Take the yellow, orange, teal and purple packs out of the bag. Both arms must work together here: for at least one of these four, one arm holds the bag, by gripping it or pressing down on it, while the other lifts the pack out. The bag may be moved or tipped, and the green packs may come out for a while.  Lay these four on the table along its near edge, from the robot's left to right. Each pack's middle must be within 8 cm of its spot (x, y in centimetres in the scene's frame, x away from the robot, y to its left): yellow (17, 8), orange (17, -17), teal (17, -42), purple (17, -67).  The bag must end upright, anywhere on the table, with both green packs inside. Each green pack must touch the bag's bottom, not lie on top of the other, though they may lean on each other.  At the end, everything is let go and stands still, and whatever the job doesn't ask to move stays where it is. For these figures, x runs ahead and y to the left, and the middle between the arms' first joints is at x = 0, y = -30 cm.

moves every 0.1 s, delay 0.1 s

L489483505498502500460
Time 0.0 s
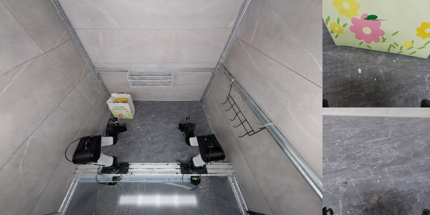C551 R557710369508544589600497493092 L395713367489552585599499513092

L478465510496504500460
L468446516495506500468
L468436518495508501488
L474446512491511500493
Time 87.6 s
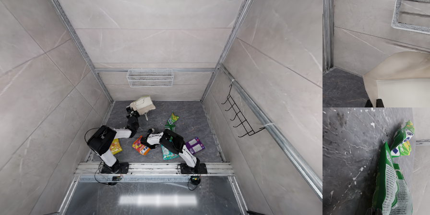C551 R502720346554545571542412523000 L430673385466494594593482532003

R503500505
R507485500
R510470495
R514457491
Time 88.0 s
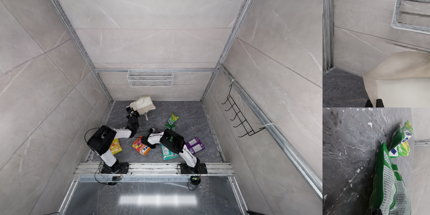C551 R503719347555544571542412522000 L430673385466494594593482532003

R516451489
R519453487499500497500
R520456485498500495500
R516472488498500495500
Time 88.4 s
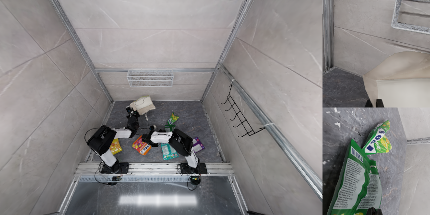C551 R507703345553544572545413521000 L430673385466494594593482532003

R511487491498501495500
R505498494498500496500
R502503495498500497500
R501503496
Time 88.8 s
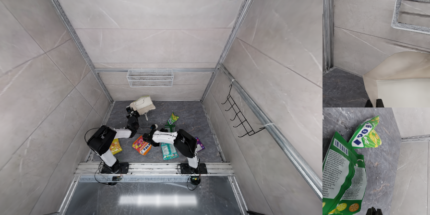C551 R510697344554544572543412521000 L430673385466494594593482532003

R501503496
R500503496
R500503497
R500504497
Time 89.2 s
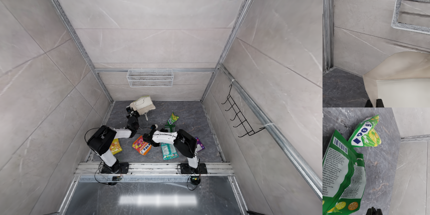C551 R510696343555544572542412521000 L430673385466494594593482532003

R500504499
R500504499
R500504499
R500504499
R500504499
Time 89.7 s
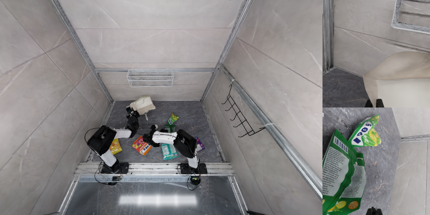C551 R510696343555543572542412521000 L430673385466494594593482532003

R500503499
hold
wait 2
R507511498494499506500
R514521497488498512500
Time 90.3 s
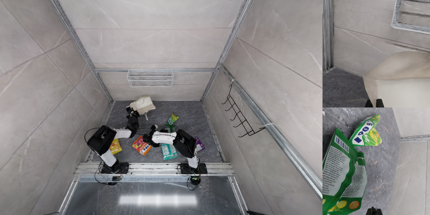C551 R511698342555543571541412522000 L430673385466494594593482532003

R519527496484498518500
R514523501484498525500
R507524503484496527500
R504527503483495526500
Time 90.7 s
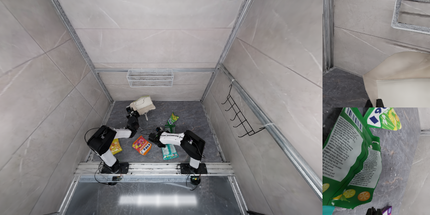C551 R521707339550560563550421535000 L430673385466494594593482532003

R499529504486494523500
R494527507490494520500
R489526510495494516500
R486523513499495513500
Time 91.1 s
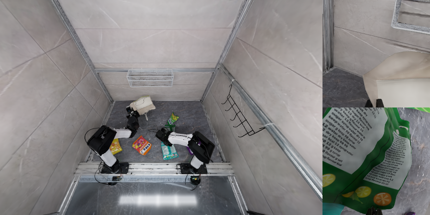C551 R527718337540576552560436547000 L430673385466494594593482532003

R484514514502496511500
R483511517502497509500
R484510520502498507500
R486507519502499507500
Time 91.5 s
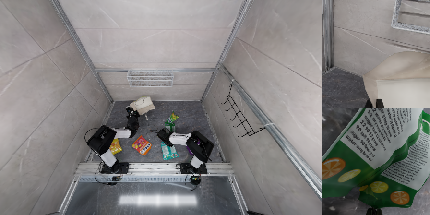C551 R526724339535579551562440550000 L430673385466494594593482532003

R485502520503499507500
R483495521504499507500
R483493523504499507500
R482492524504499507500
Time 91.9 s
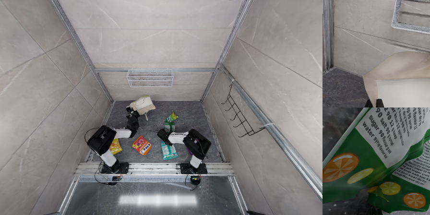C551 R525727341535579550562440551000 L430673385466494594593482532003

R483492522504499507500
R484493522504499506500
R484493522504499506500
R485493520504499506500
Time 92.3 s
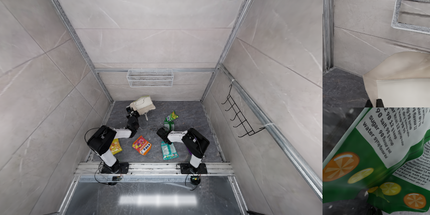C551 R524727343535579550562441551000 L430673385466494594593482532003

R486492518504499507500
R487492515504499506500
R487492515504499506500
R487492515504499506500
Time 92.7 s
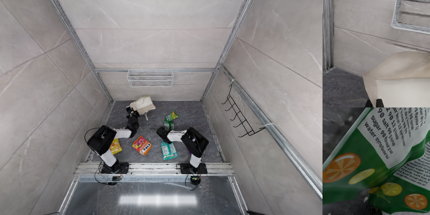C551 R524727344535579550562441551000 L430673385466494594593482532003

R487492515504499506500
R489493513504499506500
R492495509503499504500
R496497504
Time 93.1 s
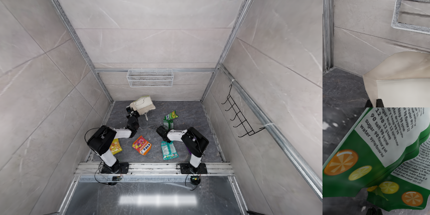C551 R521725347531579552564442550000 L430673385466494594593482532003

R498498502
R499498501
hold
hold
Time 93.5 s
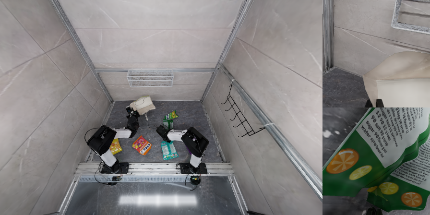C551 R520725348530579553565442550000 L430673385466494594593482532003

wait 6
R497485494 L488499502499498502497
R493472489 L477499504499495504498
R492465486 L471499504498494505497
R485466487503504496540 L463499505498493507497
R483473488505508491540 L460498505497493508497
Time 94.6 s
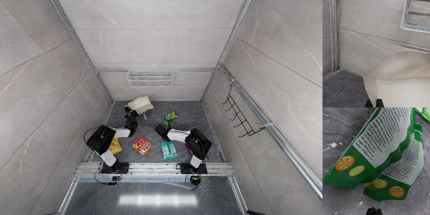C551 R517716348527579555566443549007 L424673386461494592591485538003

R491485491504508489536 L470498503498495507497
R493494495506512484511 L484499501499498505498
R493497498509515481506 L497499499499501503498
R483495503514517479500
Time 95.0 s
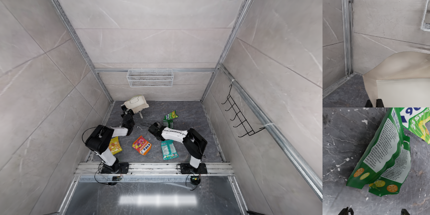C551 R508709348533575557567438541049 L415672388455494589589491544003

R481494501516516479500
R495494499514513481500
R503497498512511482500
R505499498511509482500 L499499498
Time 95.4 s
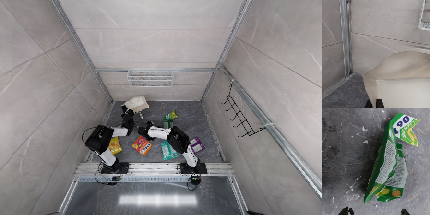C551 R496708350549564560565428524049 L415673388457494590590493543003

R499501499511507483500 L499497499
R499503497509505484500 L498496499
R506505495506503485500 L498496499
R509504495504501487500 L498496499
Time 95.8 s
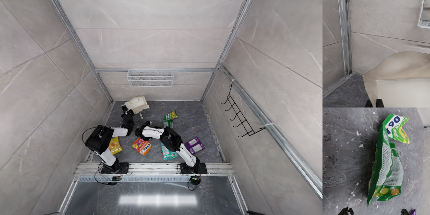C551 R493709352558555560561422512049 L415673388457494590590493542003

R510506496503500489500 L499498500
R508508496502499490500
R507511496501498490500
R507512497501498490500
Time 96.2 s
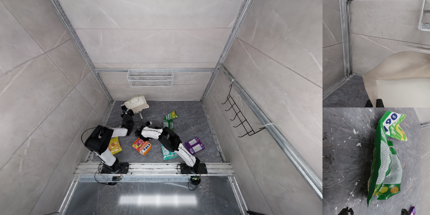C551 R494710351561553559560421509049 L415672388457494590590493543003

R507511497501497490500
R507510497501497490500
R507508496501497490500
R508508496501498490500
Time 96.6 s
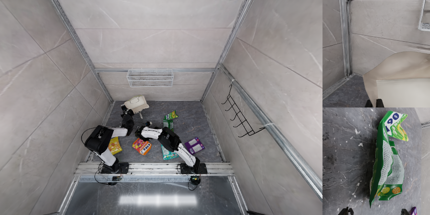C551 R494711351560553560560421509049 L415672388457494590590493543003

R508508496501498489500
R508508496501498489500
R508507495500498490500
R506502496500498493500
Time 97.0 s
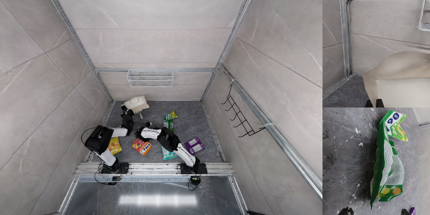C551 R494713351562550560557418509049 L415672388457494590590493543003

R504497498500499496500
R502496500
R501498500
hold
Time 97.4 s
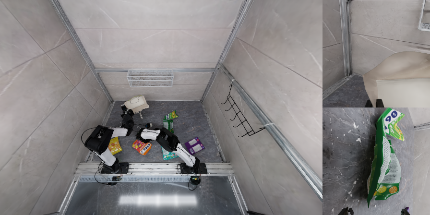C551 R496713350564546561552415510049 L415672388457494590590493543003

hold
hold
R506507508
R514514516500500502500
R520519523
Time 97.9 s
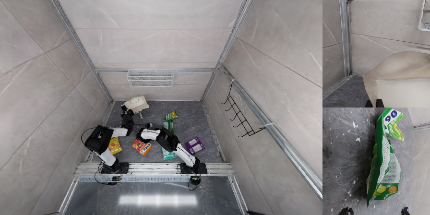C551 R496714350564546561551415510049 L415672388457494590590493543003

R522516530500499503500
R517506535502499506500
R512499535504498507500
R506498530504498508500
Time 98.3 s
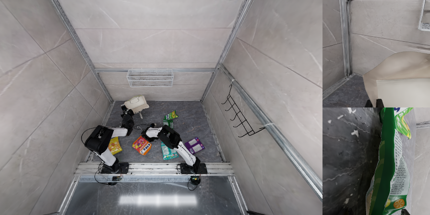C551 R506722357567545559547413513049 L415672388457494590590493543003

R504499524503498507500
R499499516502498507460
R496499510502499507460
R495497507502499507468
